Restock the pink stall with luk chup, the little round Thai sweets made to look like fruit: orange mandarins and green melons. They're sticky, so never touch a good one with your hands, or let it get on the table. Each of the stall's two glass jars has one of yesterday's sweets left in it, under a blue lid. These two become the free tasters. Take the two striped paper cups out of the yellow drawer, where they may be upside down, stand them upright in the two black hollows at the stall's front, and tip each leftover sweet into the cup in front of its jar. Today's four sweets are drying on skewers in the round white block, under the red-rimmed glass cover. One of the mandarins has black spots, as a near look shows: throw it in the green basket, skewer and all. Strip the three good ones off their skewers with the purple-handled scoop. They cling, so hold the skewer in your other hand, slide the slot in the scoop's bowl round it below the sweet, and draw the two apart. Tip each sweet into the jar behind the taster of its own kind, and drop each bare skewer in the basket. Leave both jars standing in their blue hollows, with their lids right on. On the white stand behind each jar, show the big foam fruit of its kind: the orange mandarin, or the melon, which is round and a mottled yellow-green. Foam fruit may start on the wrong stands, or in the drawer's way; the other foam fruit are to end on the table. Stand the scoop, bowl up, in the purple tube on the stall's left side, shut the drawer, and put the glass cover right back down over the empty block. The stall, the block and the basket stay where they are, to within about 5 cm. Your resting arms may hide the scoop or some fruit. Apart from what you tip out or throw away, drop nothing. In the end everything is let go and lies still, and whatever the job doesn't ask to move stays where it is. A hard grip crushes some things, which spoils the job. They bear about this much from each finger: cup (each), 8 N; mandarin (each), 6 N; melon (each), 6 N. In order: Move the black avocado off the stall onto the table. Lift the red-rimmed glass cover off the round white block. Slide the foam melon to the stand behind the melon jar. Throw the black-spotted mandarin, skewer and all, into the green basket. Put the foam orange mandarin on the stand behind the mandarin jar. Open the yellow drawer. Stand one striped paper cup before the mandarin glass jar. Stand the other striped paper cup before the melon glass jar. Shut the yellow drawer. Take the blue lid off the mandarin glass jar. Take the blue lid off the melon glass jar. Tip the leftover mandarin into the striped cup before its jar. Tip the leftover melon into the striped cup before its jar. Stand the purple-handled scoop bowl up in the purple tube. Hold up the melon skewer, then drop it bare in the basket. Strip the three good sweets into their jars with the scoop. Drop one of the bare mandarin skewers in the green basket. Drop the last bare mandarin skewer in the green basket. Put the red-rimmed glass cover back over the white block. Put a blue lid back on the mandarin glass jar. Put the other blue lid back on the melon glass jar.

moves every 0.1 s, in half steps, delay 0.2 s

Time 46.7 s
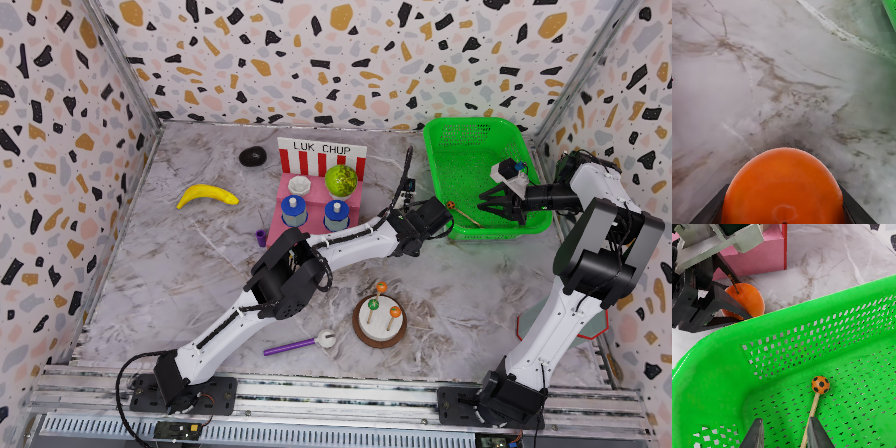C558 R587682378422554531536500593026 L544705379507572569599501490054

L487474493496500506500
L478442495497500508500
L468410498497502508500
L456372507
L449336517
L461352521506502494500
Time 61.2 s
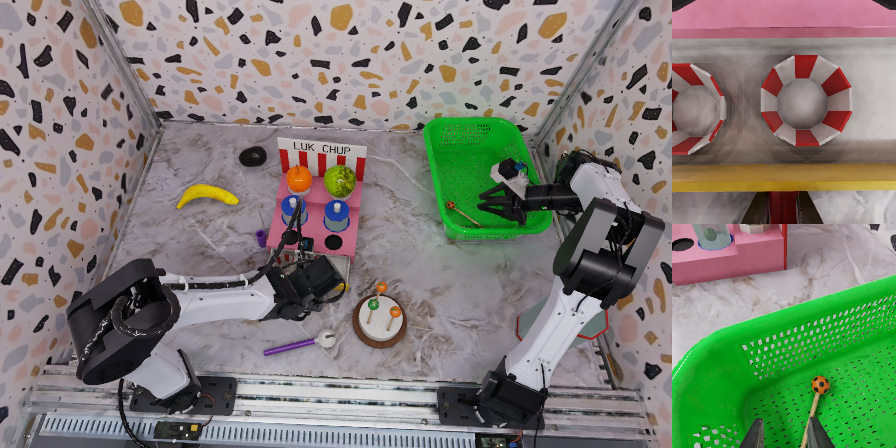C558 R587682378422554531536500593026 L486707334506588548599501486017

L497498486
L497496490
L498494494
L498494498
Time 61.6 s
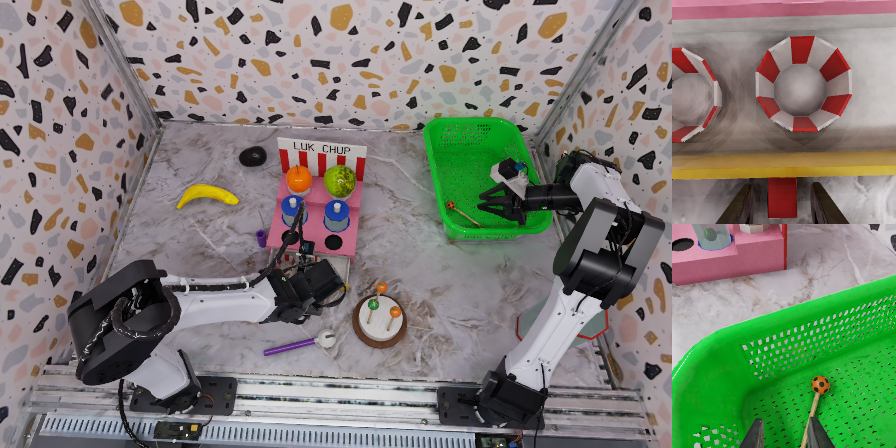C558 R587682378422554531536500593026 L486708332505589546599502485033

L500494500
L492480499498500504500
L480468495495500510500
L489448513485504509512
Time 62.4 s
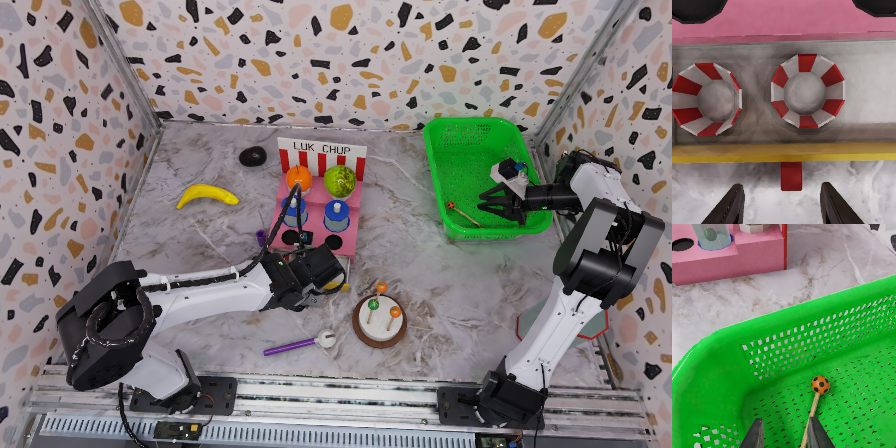C558 R587682378422554531536500593026 L486698335504591541599502486047

L499504516489504509500
L503496522492502505500
L508492526
L508492526
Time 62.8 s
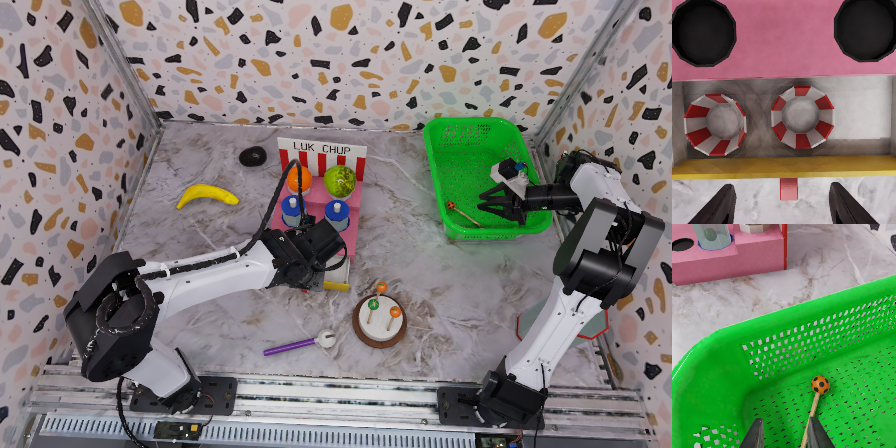C558 R587682378422554531536500593026 L486695338503594535599502485055

L508494526498500500500
L508494526
L508496524
L507498520
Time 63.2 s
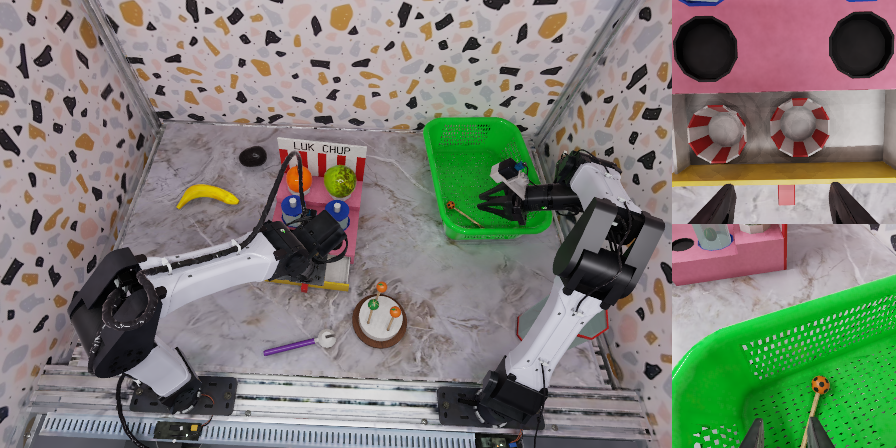C558 R587682378422554531536500593026 L487693340504594534599501485055

L505502516
L503502514
L503502516
L505502516
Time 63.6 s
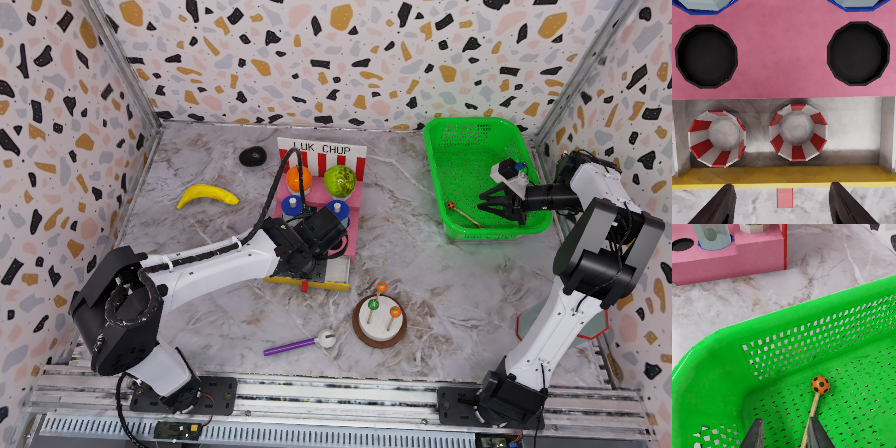C558 R587682378422554531536500593026 L487693341504594534599501486055

L505500512
L503500508
hold
hold
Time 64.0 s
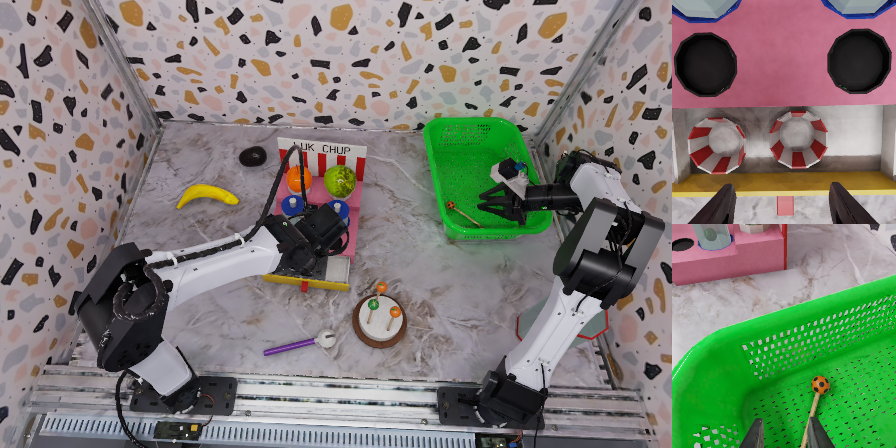C558 R587682378422554531536500593026 L488693343503594533599502485055

hold
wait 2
L483506513502502498500
L468510524504506498500
L460514529504506498500
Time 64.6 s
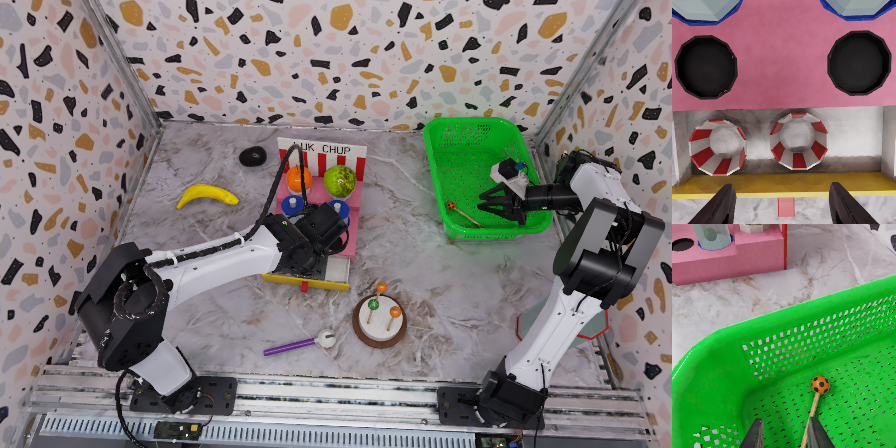C558 R587682378422554531536500593026 L487693343503594533599502485055

L459512519502506500500
L471502510504504498500
L476498506504504496500
L478500501
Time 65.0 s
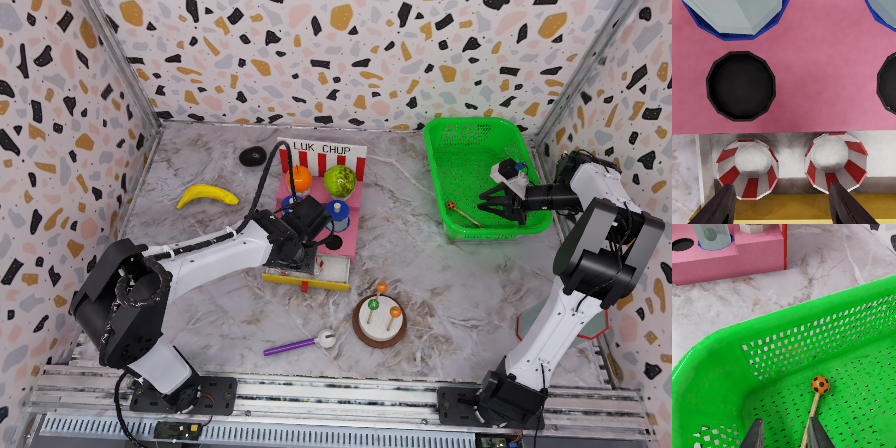C558 R587682378422554531536500593026 L481696348502595533599503485055

L480500501502500498500
L482502499
L482500499
L480502497502498498500
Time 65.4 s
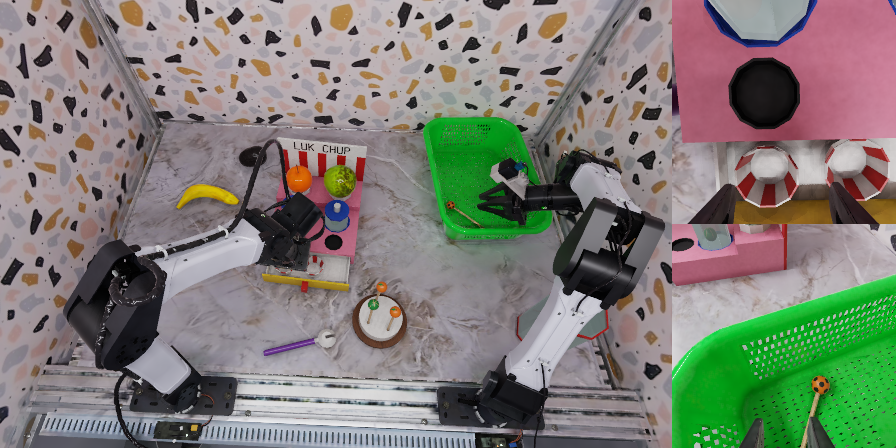C558 R587682378422554531536500593026 L478697349503594533599502484055

L484500497
L492498497
L496496494
L496496494
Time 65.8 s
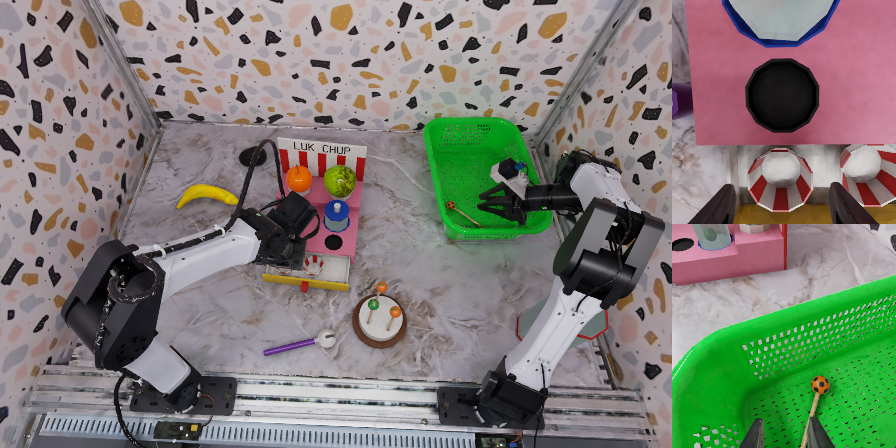C558 R587682378422554531536500593026 L476697350502595532599503486055

L495496492
L495496492
L498496494
hold
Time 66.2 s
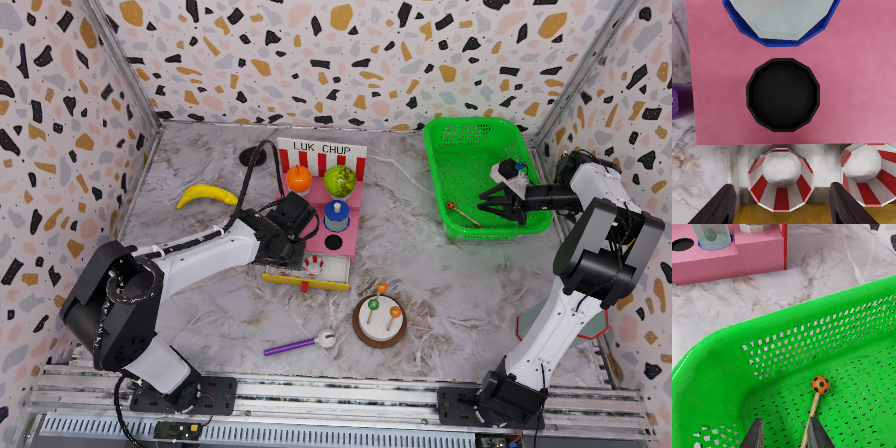C558 R587682378422554531536500593026 L475697350503594533599502486055

hold
hold
hold
hold
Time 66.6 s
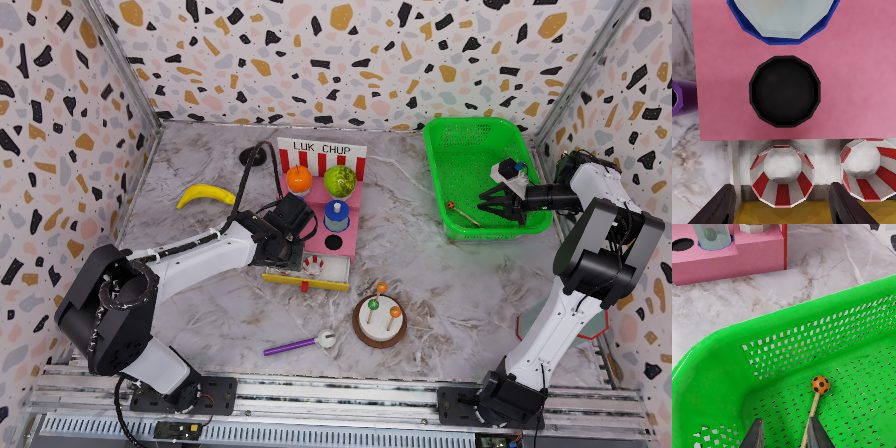C558 R587682378422554531536500593026 L475697349503594534599502486055

hold
L502508504500500498500
L504518506
L504528506500500496500
L502532506
L502532506
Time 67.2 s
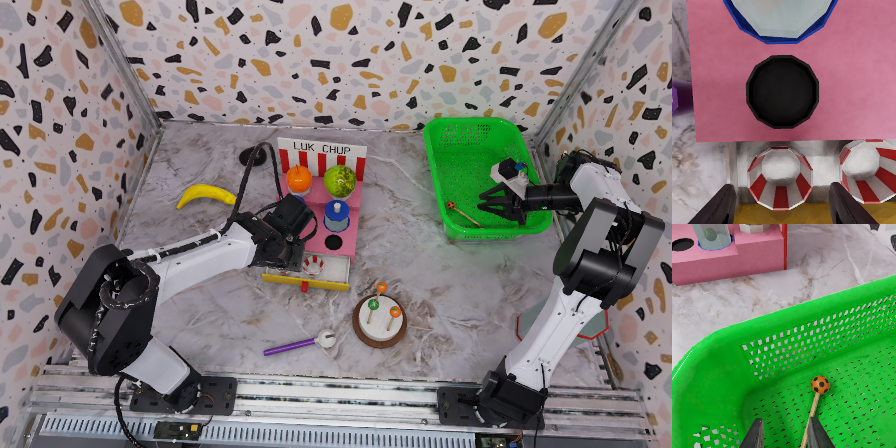C558 R587682378422554531536500593026 L475698349505594534599501485055

L500530506
L498530502
L496532498496500504500
L494532498494500506500
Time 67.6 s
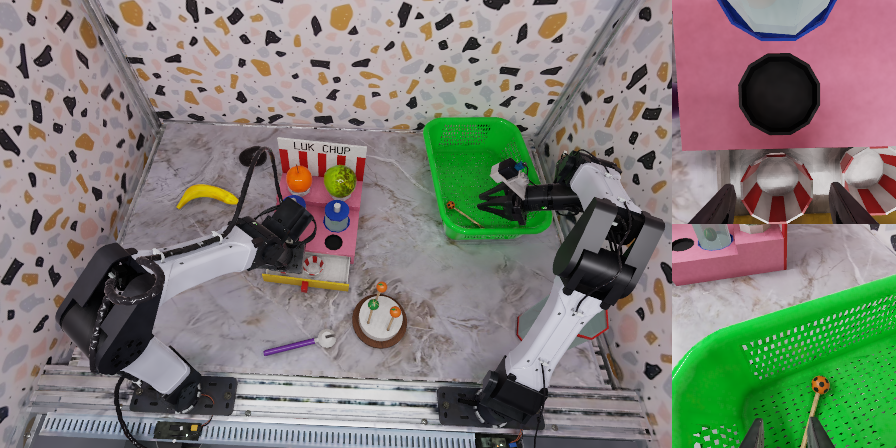C558 R587682378422554531536500593026 L476700350506594535599499486055

L496530500494500506500
L496524500494500504500
L496520498
L496516498
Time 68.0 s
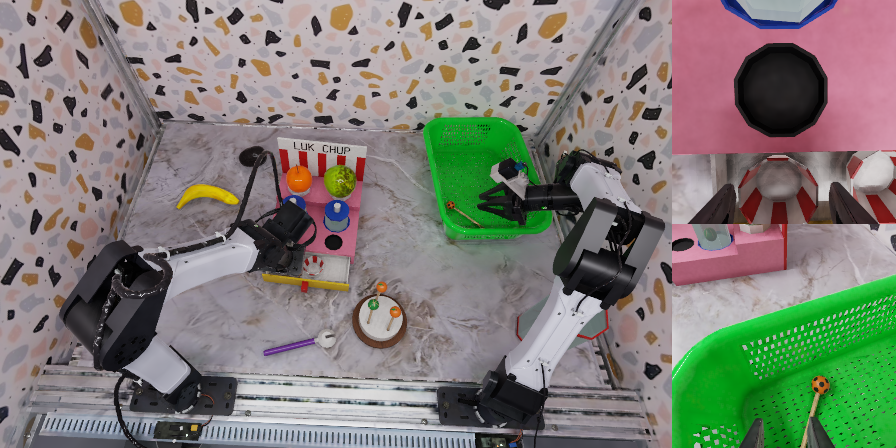C558 R587682378422554531536500593026 L476703349506594534599499486055

L496516498
L496516500496500504494
L496516500496500504494
L496514500498500504493
L496508500
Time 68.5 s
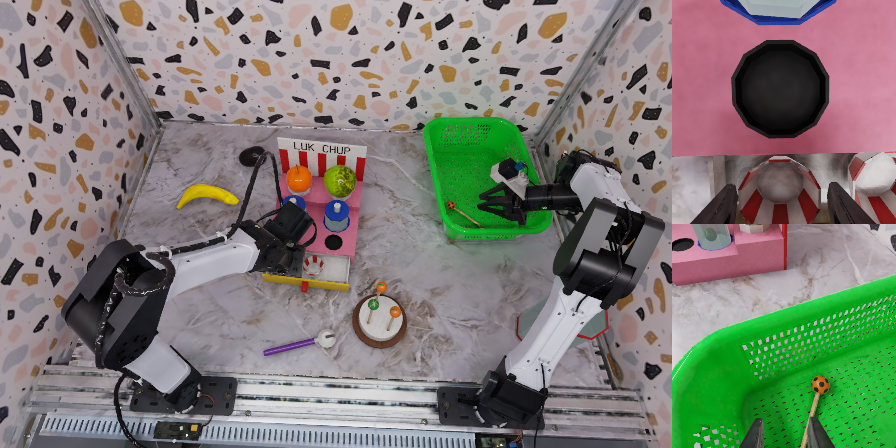C558 R587682378422554531536500593026 L476704349505594534599499486053

hold
hold
hold
hold
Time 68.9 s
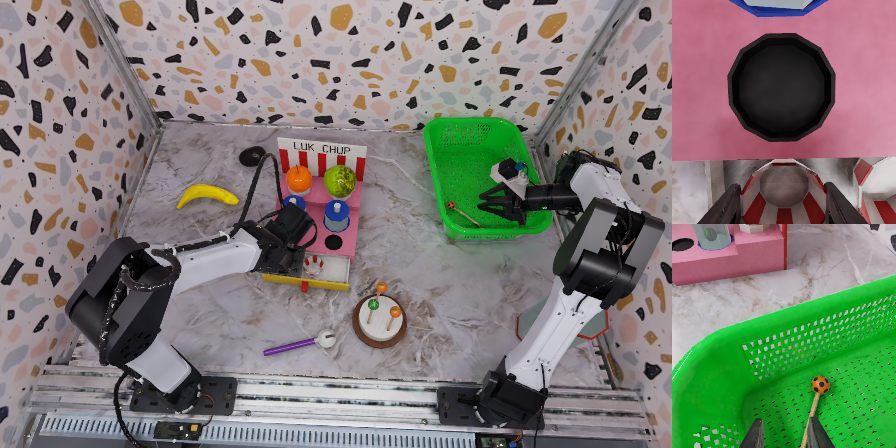C558 R587682378422554531536500593026 L475705349505594533599500485048

hold
hold
hold
hold
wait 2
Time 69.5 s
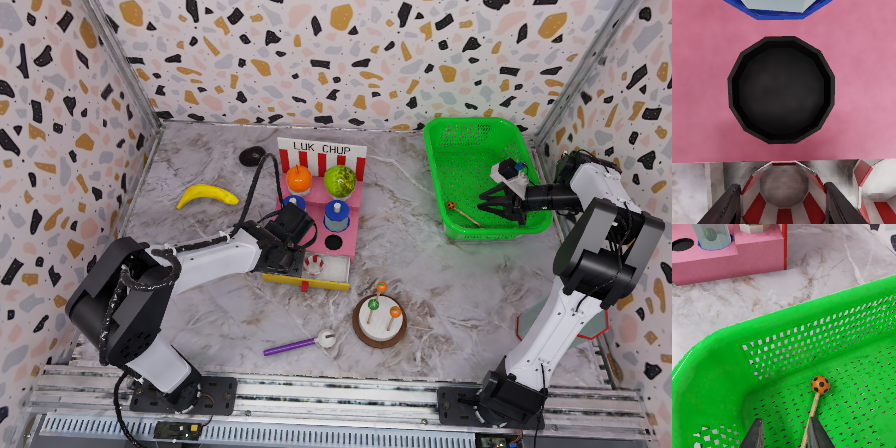C558 R587682378422554531536500593026 L475705349505594533599500485048

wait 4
L493488488494500502500
L491474481492500505500
L491452483492500505500
L495430486494500502500
L507418516500502498500
L519412543506504494500
L522424563507502491500
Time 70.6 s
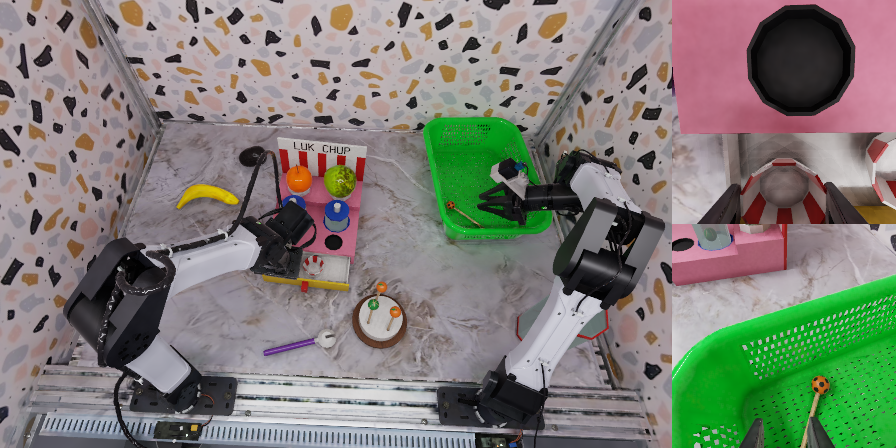C558 R587682378422554531536500593026 L473702347500596528599504485048

L520442565507502491500
L520462555504502494500
L521470545502504494500
L522470533504504494500
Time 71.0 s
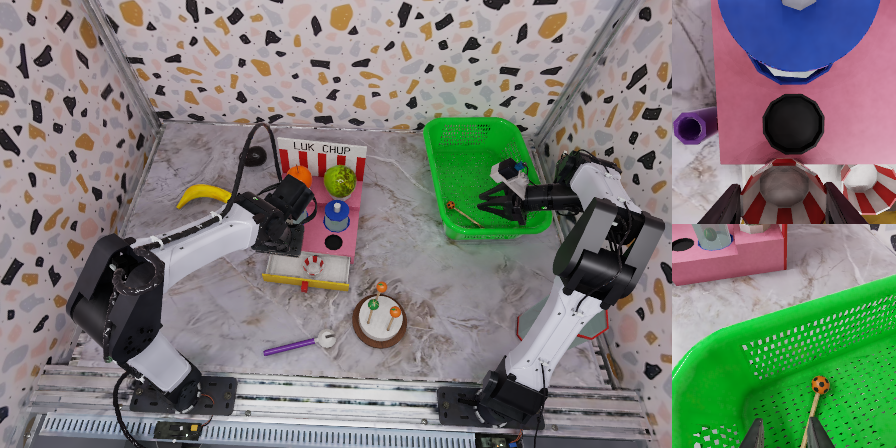C558 R587682378422554531536500593026 L475693356501595532599503486048

L520472531503504492500
L518478529503502492500
L518480531503500492500
L520480527503500490500
